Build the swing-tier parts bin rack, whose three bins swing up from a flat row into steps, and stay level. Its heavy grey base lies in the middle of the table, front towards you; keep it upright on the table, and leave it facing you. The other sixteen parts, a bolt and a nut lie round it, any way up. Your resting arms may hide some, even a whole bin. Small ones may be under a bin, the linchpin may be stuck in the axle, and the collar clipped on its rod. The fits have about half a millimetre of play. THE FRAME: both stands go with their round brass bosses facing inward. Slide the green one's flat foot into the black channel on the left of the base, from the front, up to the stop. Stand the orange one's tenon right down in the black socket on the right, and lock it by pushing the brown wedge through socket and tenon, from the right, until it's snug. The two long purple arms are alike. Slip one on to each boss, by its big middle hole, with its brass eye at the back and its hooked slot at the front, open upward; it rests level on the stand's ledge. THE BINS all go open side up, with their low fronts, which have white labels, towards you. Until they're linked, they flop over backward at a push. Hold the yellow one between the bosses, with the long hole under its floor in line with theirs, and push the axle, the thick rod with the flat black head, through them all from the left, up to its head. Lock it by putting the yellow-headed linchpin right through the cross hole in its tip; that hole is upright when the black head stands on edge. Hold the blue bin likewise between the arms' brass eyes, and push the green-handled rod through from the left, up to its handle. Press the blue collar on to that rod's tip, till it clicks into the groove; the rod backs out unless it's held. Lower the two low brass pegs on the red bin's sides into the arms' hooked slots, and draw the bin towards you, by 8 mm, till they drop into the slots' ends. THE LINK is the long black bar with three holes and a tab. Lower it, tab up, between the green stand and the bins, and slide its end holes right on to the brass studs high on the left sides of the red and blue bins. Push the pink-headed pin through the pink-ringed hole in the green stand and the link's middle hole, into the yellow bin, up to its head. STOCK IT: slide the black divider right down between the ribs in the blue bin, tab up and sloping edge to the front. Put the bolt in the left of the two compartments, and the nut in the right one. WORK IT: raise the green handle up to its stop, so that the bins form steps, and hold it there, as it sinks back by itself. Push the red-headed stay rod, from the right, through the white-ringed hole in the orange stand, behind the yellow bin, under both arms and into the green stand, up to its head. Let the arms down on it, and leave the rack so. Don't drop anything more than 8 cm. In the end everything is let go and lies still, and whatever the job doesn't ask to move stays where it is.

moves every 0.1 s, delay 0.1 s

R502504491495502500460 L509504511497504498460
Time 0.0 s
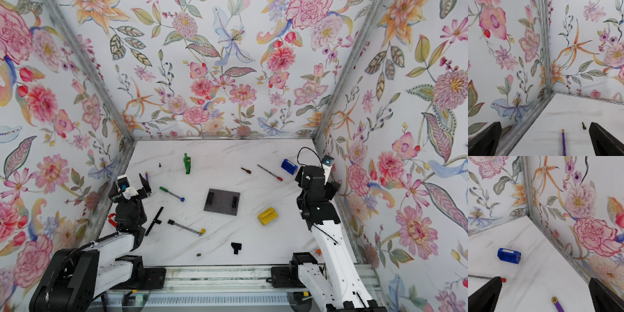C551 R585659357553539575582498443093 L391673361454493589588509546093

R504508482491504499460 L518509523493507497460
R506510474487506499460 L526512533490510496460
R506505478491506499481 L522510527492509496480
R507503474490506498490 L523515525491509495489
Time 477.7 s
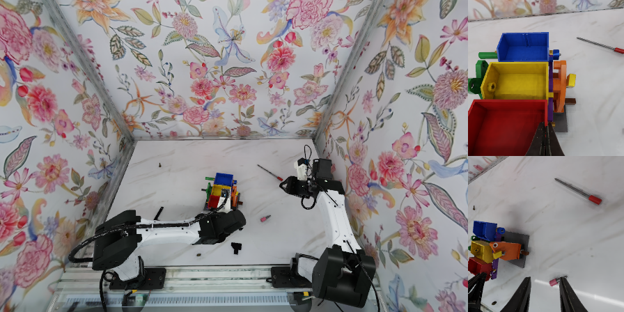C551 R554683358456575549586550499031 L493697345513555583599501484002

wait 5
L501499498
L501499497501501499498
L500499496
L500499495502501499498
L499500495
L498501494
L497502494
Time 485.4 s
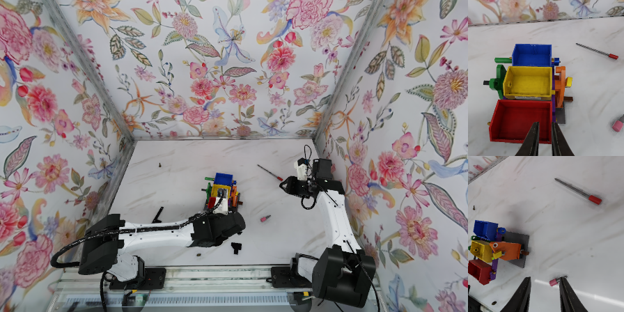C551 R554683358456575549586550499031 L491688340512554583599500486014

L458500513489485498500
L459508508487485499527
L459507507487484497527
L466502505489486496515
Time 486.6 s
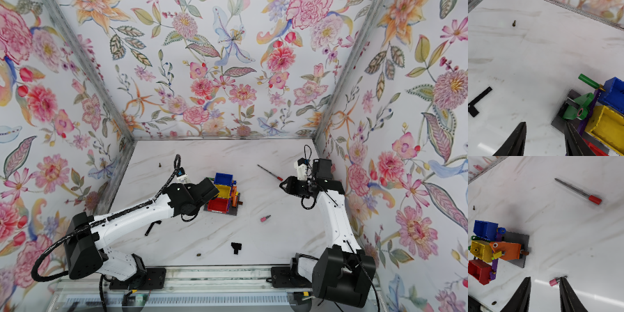C551 R554683358456575549586550499031 L456681351478571567591490540041

L469522492491485496500
L466529490490483497500
L466533488490482496500
L469531488491484497500
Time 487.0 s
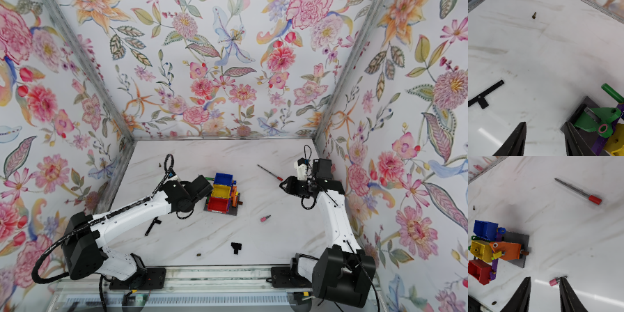C551 R554683358456575549586550499031 L446686350471576559582489556041

L467532485491482497500
L467533483491481496500
L470529484491483496500
L468530482491482496500
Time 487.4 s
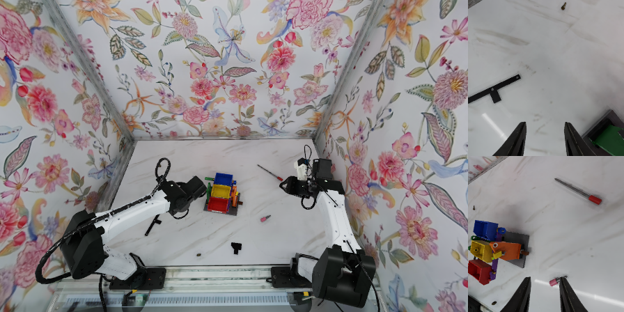C551 R554683358456575549586550499031 L438693349464579550573490568041

L468530480492480496500
L472527480492483497500
L472527478492482496500
L474526477493482496500
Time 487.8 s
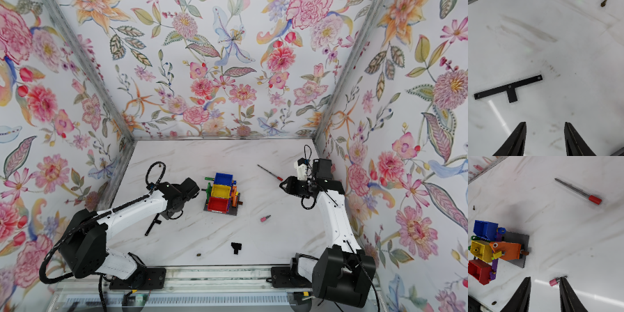C551 R554683358456575549586550499031 L428701345457582537557493582041

L474525477493482497500
L480524479494485497500
L486523482495488497500
L488523483494491497500
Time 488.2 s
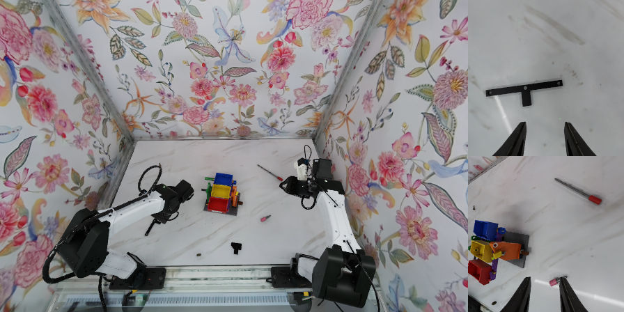C551 R554683358456575549586550499031 L421707341454584528543494590041

L490521485494492498500
L491519487494493498500
L492518487494494499500
L491519486493495499500
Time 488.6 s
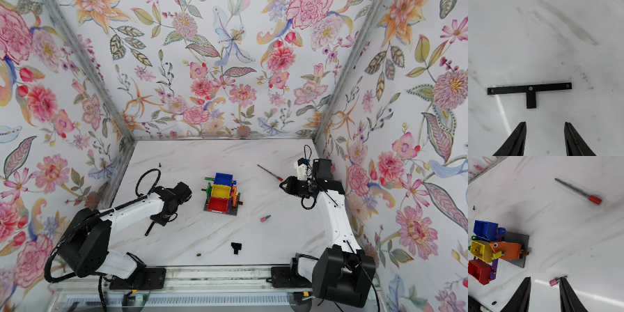C551 R554683358456575549586550499031 L419710339454585525538493592041

L491519485493495500500
L491519485493495500500
L492517485493495500500
L493515486493496500500
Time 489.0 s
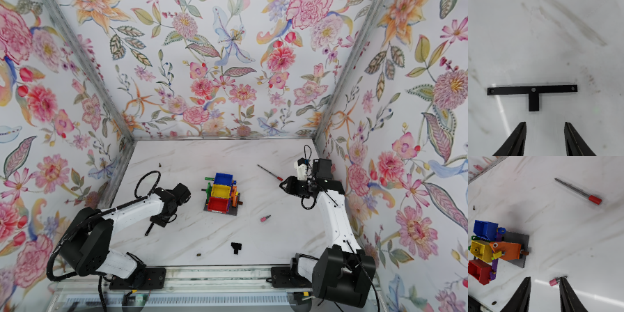C551 R554683358456575549586550499031 L418713338454586524535493593041

L494512487493497500500
L494511487493498500500
L494511487493498501500
L493511487493498501500
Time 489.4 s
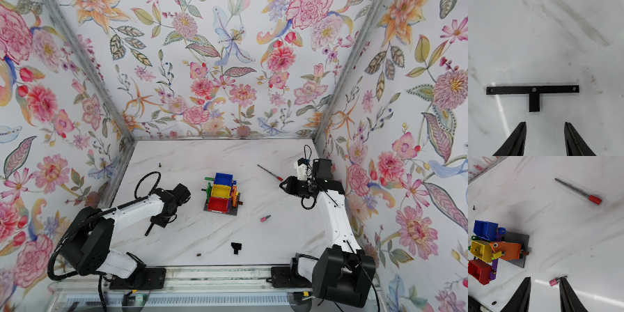C551 R554683358456575549586550499031 L418714338454586523533492594041

L493511487493498501500
L493511487492498501500
L493511487492498501500
L494510487492498501500
L494510487493498501500
L494510487493498501500
L494510487493498501500
L494510487493499501500
L494510487493499501500
L494510487493499501500
L494509487492499501500
L494509487492499501500
L495508489493499501500
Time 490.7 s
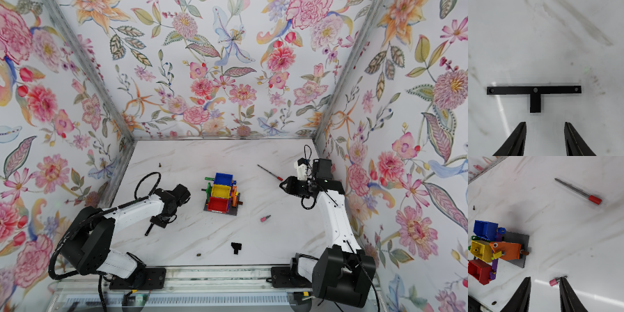C551 R554683358456575549586550499031 L418715338454586522533493594041

L495507489494499501500
L495507489494499501500
L495507489494499501500
L495507490494499501500
L495506490494499501500
L495506490494499501500
L495506490494499501500
L493513491494499501500
L491519491494498501500
L491520493495499501500
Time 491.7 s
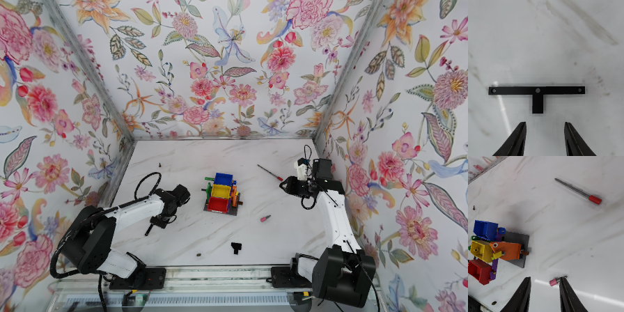C551 R554683358456575549586550499031 L417715337454586521532494594041

L494517497497500500500
L496514500
L496513500
L496513499
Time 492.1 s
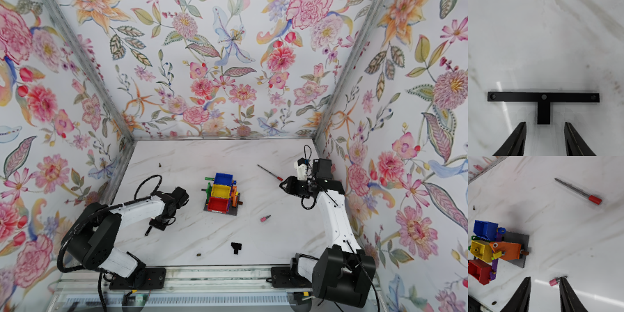C551 R554683358456575549586550499031 L415720336453586518530497595041

L496512499
L496512499
L496510498
L497508498
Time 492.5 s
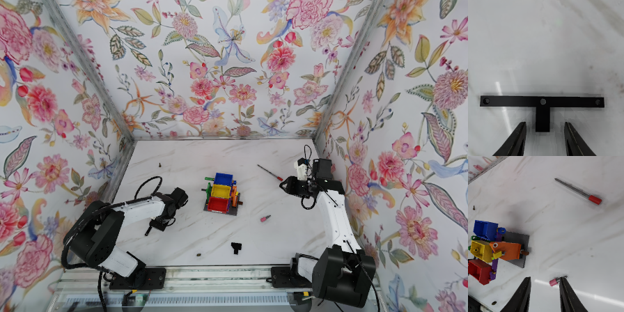C551 R554683358456575549586550499031 L414723337453586518530496595041

L498505497
L498504497497501500500
L498504496497501500500
L497504496497501500500
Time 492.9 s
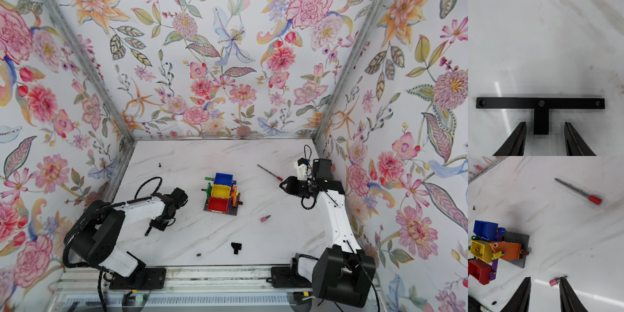C551 R554683358456575549586550499031 L414724337453586519531496595041

L498504496497500500500
L498504496497500500500
L498504495497500500500
L498504495497500500500
L498504495497500500500
L498504495497500500500
L498504495497500500500
L498504496497501500500
